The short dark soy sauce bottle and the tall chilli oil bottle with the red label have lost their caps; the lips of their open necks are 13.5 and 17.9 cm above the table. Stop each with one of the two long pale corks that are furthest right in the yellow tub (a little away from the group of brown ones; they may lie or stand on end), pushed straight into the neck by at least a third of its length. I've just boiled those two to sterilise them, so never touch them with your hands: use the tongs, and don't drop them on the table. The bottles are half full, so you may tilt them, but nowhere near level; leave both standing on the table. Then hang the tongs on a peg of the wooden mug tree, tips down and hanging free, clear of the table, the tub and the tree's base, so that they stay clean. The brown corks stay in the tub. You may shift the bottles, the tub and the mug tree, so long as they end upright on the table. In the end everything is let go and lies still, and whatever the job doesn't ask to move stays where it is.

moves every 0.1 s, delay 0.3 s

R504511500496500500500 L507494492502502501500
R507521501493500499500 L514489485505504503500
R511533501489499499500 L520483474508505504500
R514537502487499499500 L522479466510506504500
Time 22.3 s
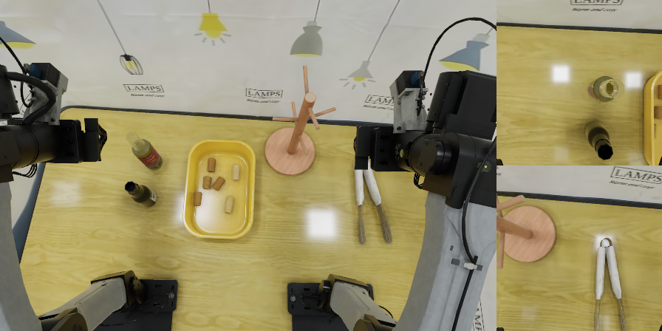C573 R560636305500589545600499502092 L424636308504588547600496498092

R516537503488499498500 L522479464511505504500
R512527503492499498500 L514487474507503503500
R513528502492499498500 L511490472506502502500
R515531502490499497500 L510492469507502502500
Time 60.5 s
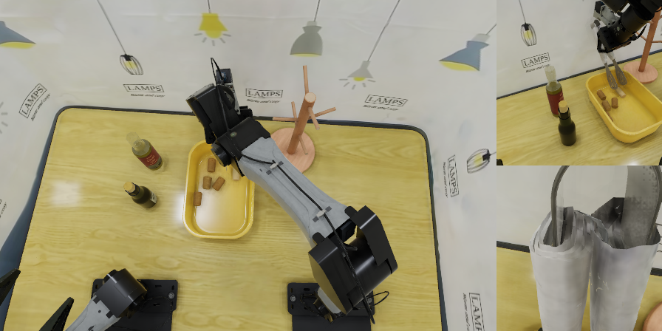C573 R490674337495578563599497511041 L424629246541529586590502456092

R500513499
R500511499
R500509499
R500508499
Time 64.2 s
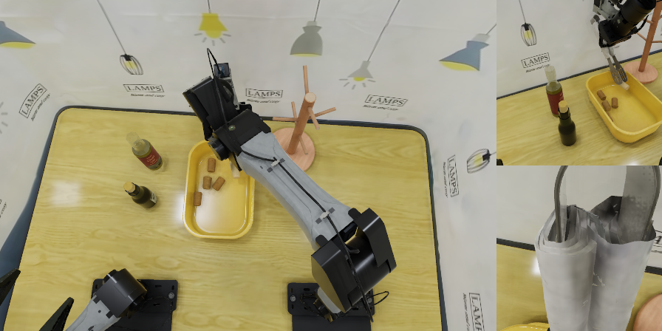C573 R489668336496579562599496512032 L424629246541529586590502456092

R475443478523484506490
R479454477521485504490
R483460476520485504490
R484460476520485505490
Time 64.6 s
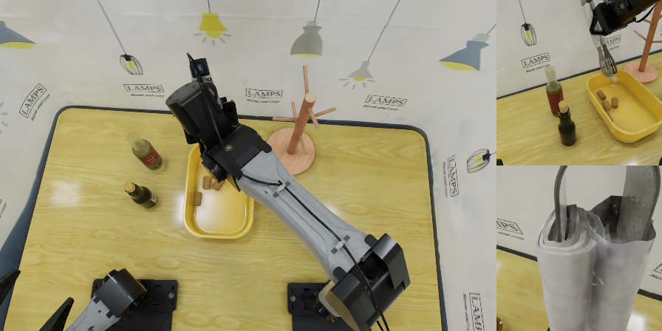C573 R476650331476561575596502529032 L424629246541529586590502456092

R487459475520484506490
R487459474519483508490
R488462473518482509490
R489465473517481510490
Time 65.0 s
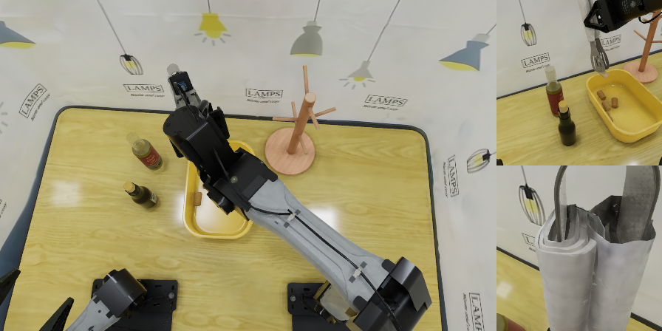C573 R470641325460542581590500544032 L424629246541529586590502456092

R490468474517480510490
R491469474516479511490
R493471476515479512490
R495472477515479513490
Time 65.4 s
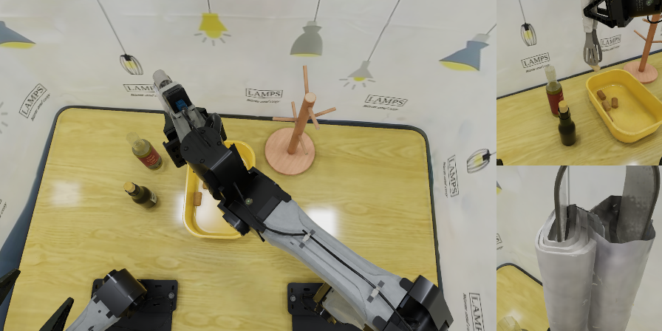C573 R466633319444521580582500558032 L424629246541529586590502456092

R499473481514480514490
R500475482513480514490
R501477484512479515490
R501480485511479515490
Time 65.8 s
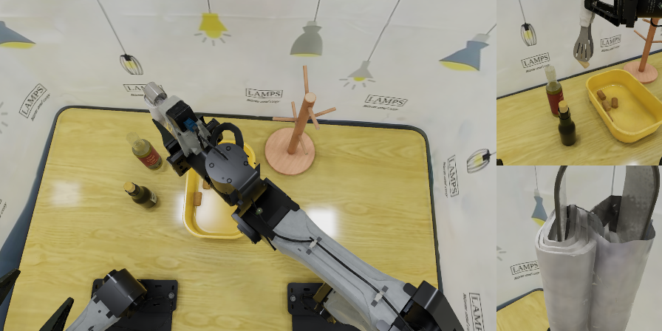C573 R464628314429502571571500571032 L424629246541529586590502456092

R500489490508478515490
R498498493505478513490
R490504498503480511490
R484505499501482508490
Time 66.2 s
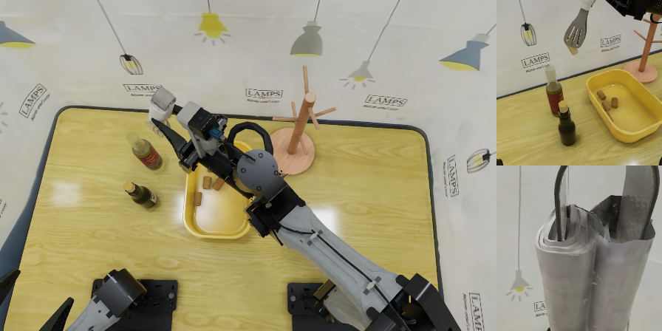C573 R466619311421475555558498582032 L424629246541529586590502456092

R485504500499487505490
R489495502499492503490
R492484502501495504490
R492480502502497505490
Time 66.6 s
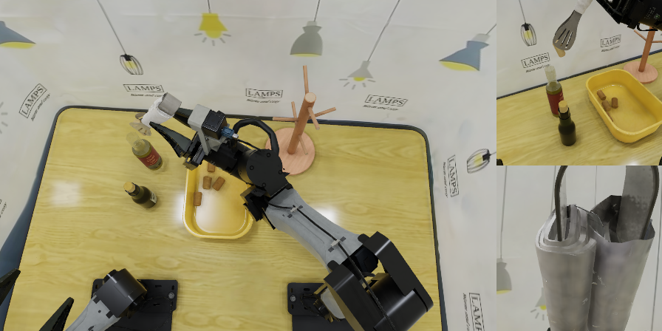C573 R463623311416463539543498590032 L424629246541529586590502456092

R491483503502498504490
R491485503502499504490
R491485503502499504490
R491484502502499504490
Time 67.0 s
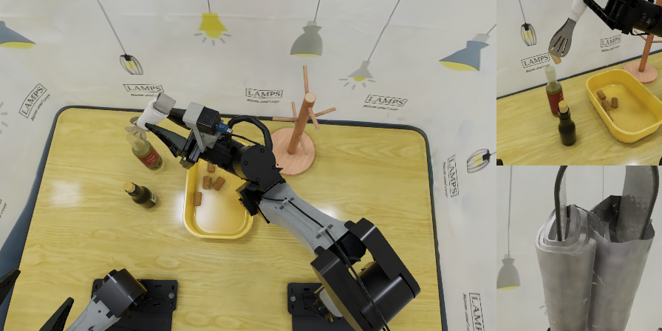C573 R461625313414463536539500592032 L424629246541529586590502456092

R493483501502499504490
R496481500503500504490
R497481500503500504490
R498481500503500504490
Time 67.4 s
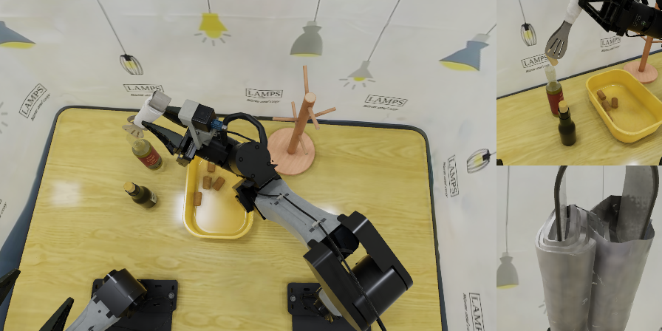C573 R459626314414464536538500592032 L424629246541529586590502456092

R498482500502500504490
R497482500502500504490
R498486499502500503490
R499491500
R500496501
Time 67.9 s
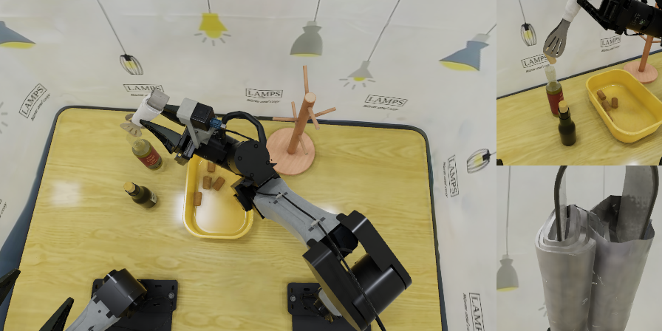C573 R458623314414462535538499593032 L424629246541529586590502456092

R501498501
hold
hold
hold
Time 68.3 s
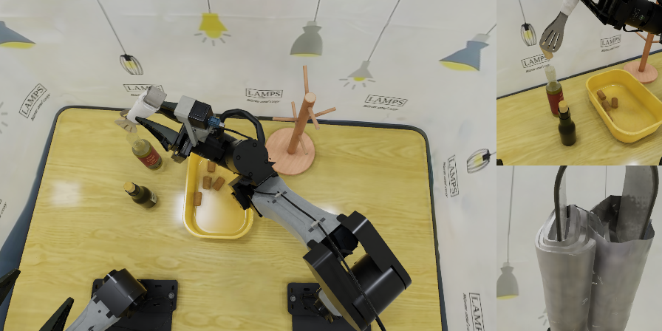C573 R458621314415460534538499593032 L424629246541529586590502456092

R497503498
R495506496
R493509495
R495510498
R497512500
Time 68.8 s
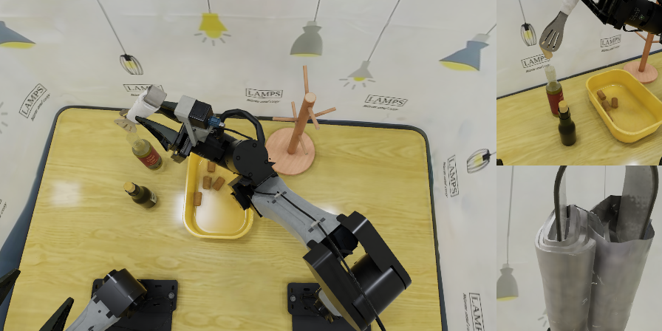C573 R457621313415459534538499593032 L424629246541529586590502456092

R499514501
R500516501
R499520501
R500520500498501497490
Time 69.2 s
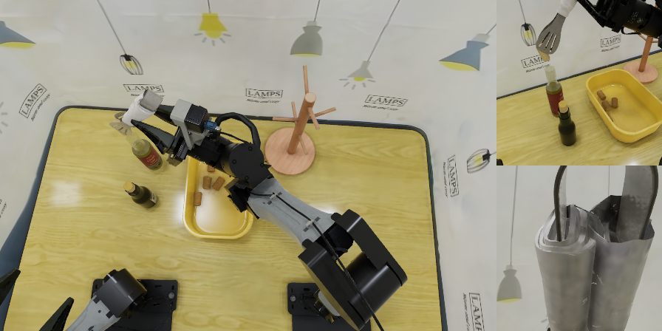C573 R456622312416458534537499593032 L424629246541529586590502456092

R500519500498501497490
R500517500498500497490
R500516500498500497490
R499516500498500497490
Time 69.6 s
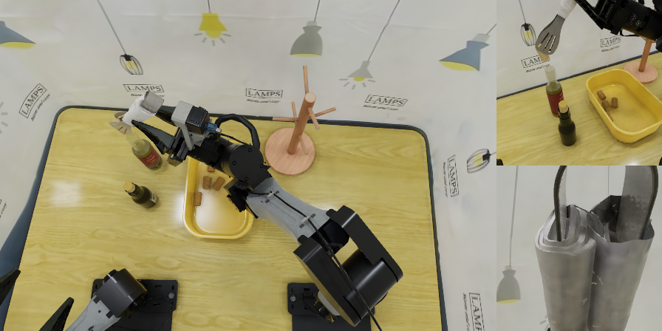C573 R456623312416457534538499593032 L424629246541529586590502456092

R500515500498500497490
R500512500499500497490
R500507500
R500503499
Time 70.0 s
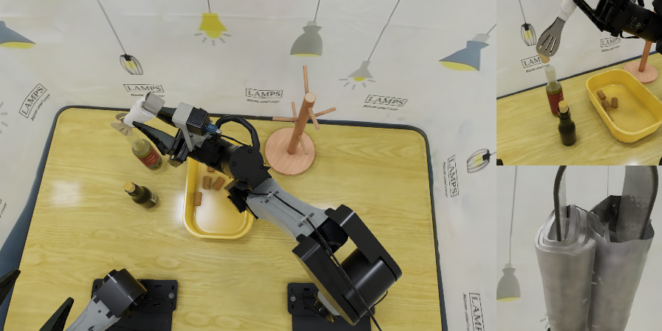C573 R456624312416458534538499593032 L424629246541529586590502456092

R500502500
R500502500
hold
hold
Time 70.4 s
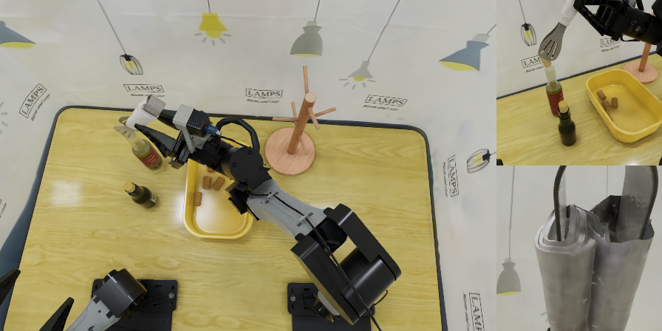C573 R456626312415459535538500593032 L424629246541529586590502456092

R500504500
R500506500
R500507500
R500506499
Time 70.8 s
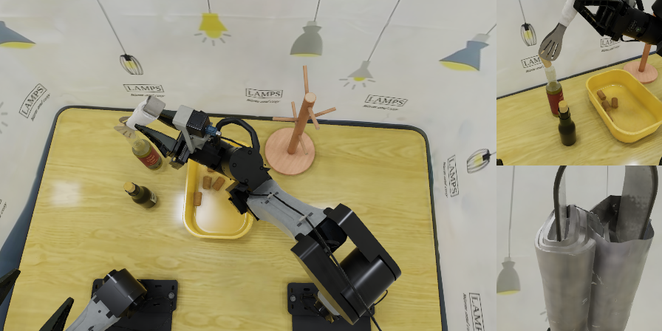C573 R456626312415460535538499592032 L424629246541529586590502456092

R500506499
R500506499
R500507500
R500506499
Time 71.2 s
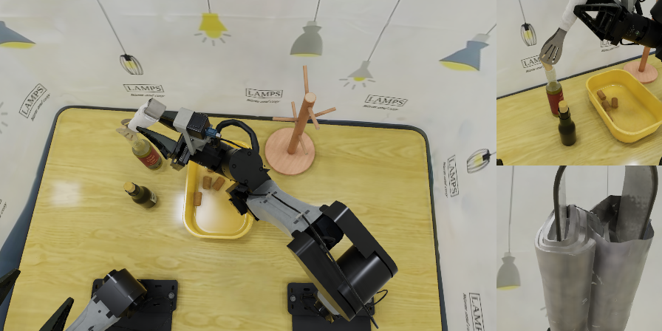C573 R456629312415460535538500593032 L424629246541529586590502456092

R500504500
hold
hold
hold
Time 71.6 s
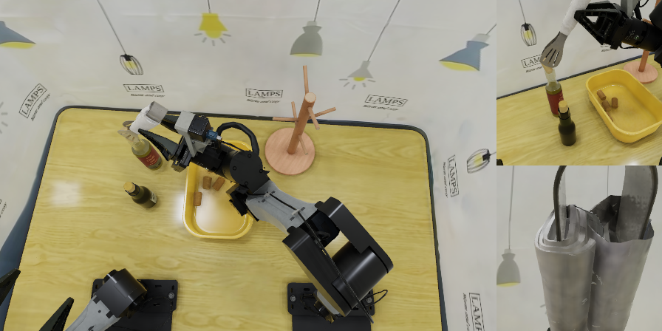C573 R456631312415460535538499593032 L424629246541529586590502456092

hold
R501499499500500500509
hold
R502499499
R503499499
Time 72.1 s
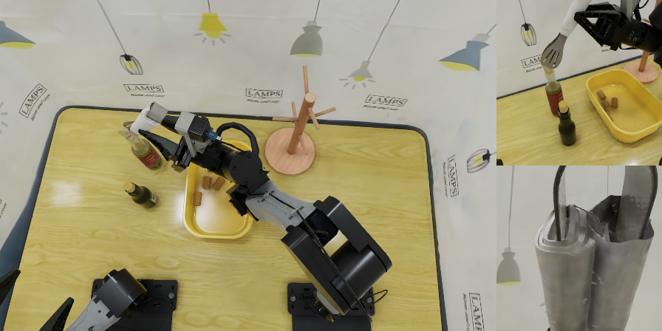C573 R456632312415460535538499593032 L424629246541529586590502456092

R503499499
R504498498
R503498498
R503499498
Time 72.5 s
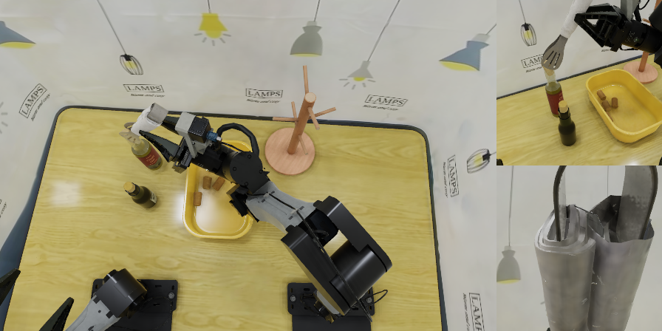C573 R456632312415461535538500593033 L424629246541529586590502456092

R502499498
R502499498
R502499499
R501499499
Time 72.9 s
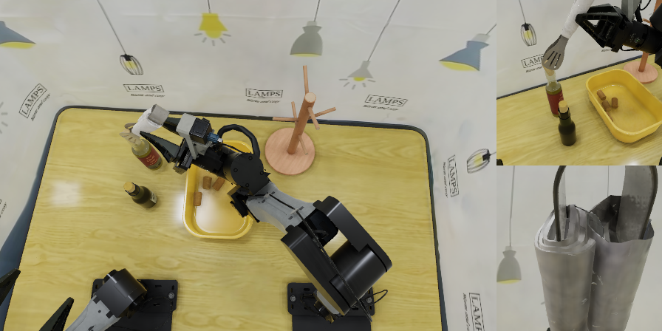C573 R456633312415460534538499593033 L424629246541529586590502456092

hold
R501499499
R501499499
R501499499
R501498500
R501498500
R501498500
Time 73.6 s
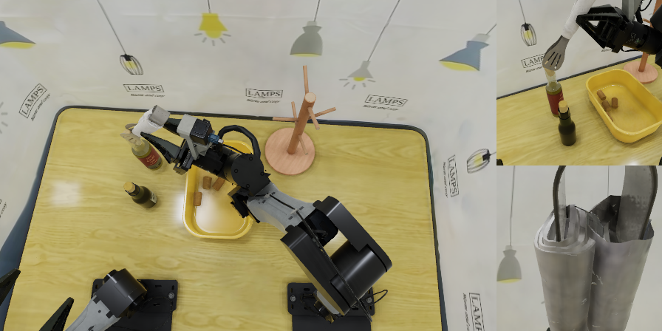C573 R457633312415460535538499593033 L424629246541529586590502456092

R501498500
R501498500
R501497500
R501497500
R501498500500500501514
R501498500500500501507
R501498500
R501497500500500501495
R501498500
R501498500
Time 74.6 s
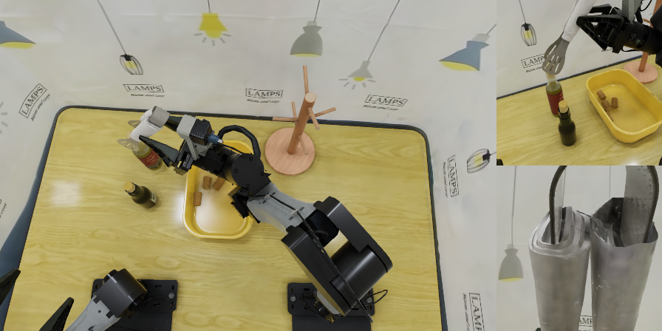C573 R456633311414461534537499593043 L424629246541529586590502456092

R501498500
R500486501502500502500
R499474503503500504500
R512464498502504502500
R525457494501507499500
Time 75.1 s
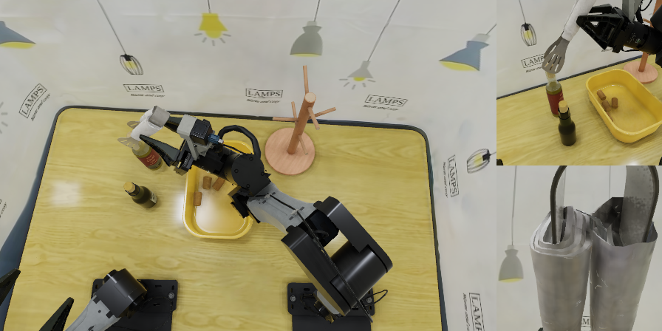C573 R457633311415461534537499593041 L424629246541529586590502456092

R539463488500513497500
R544478488500518495500
R530496496499517495500
R529503500498519493500
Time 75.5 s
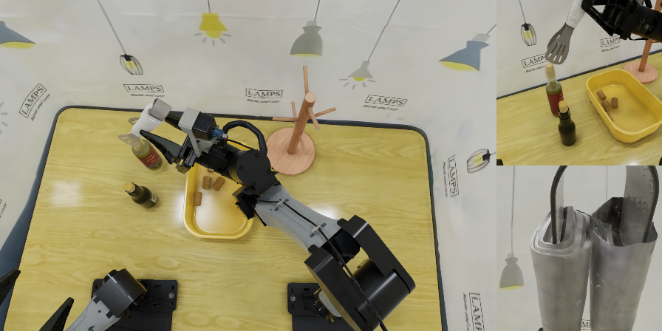C573 R463621308415463538540501591041 L424629246541529586590502456092

R533507501496521491500
R528502500498517493500
R531494498500518495500
R534501498496520492500
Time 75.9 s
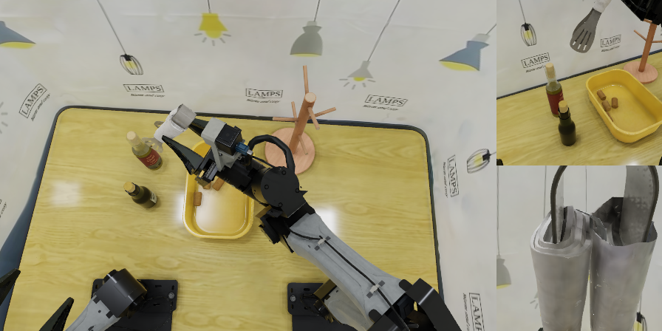C573 R472621305419471551552502585041 L424629246541529586590502456092

R527504500497517493500
R531497499499518494500
R532503499495519491500
R526503499496515493500
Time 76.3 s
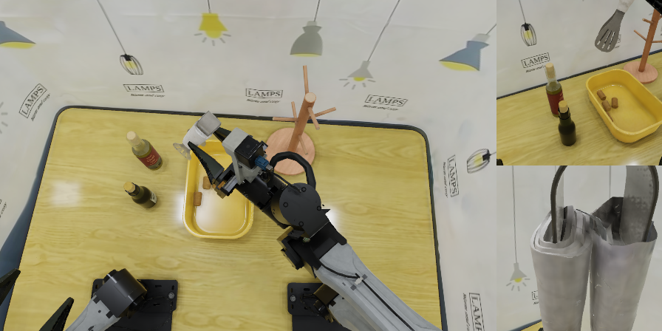C573 R485619301428479567568502573041 L424629246541529586590502456092

R530492499498516495500
R534494500496518493500
R528491501497515494500
R532480501500516497500
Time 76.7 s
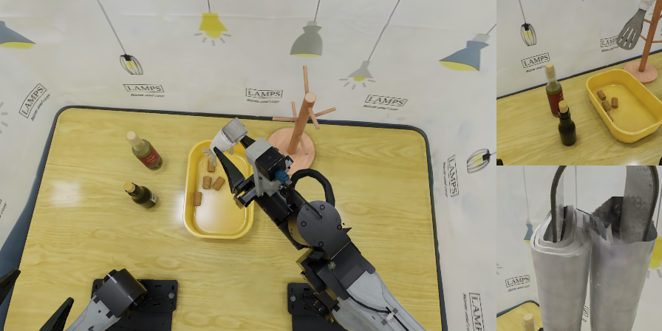C573 R494621299437489577577501564041 L424629246541529586590502456092

R537482503498517496500
R534486504498516496500
R537483507498516497500
R541483508497517497500
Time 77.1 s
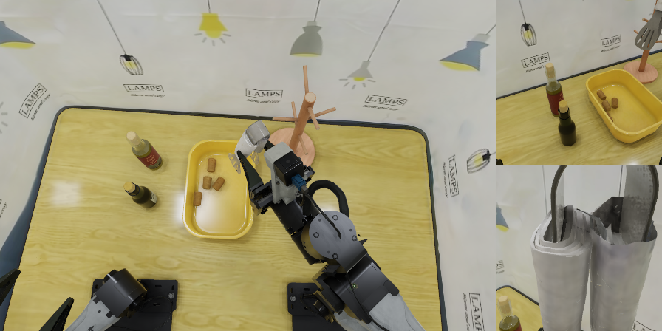C573 R505623297450502587587500550041 L424629246541529586590502456092

R539487508496516497500
R534485507497513498500
R529485506498511499500
R524486506498509499500
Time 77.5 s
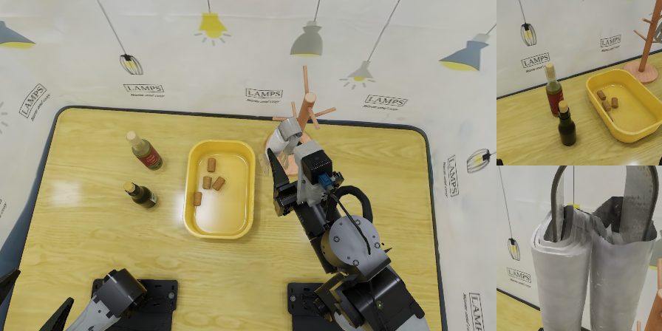C573 R518621298466509594594498535041 L424629246541529586590502456092

R518488504498506500500
R514488503499505500500
R508490503
R505490504499501500500
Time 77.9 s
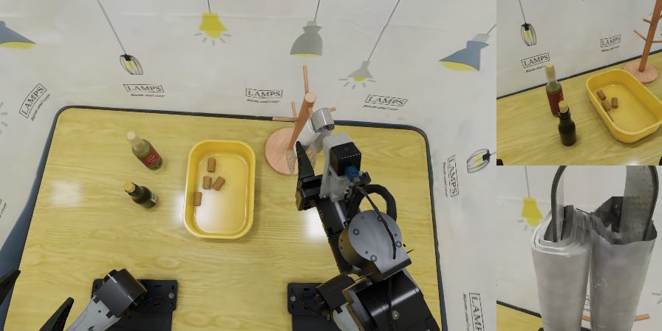C573 R527620299478513597597497523041 L424629246541529586590502456092

R503491506499501500500
R502490507499500500500
R502493509498501499500
R501494509
